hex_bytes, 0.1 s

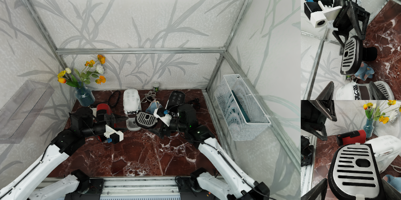R 14 603 353, -88 36 32, 32 -6 95, 81. L -122 571 328, 88 30 35, -8 85 -52, 55. Camera 903, 0 77 64, 100 1 0

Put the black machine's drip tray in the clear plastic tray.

8008008008008008004BF8027FA8008008008006BD
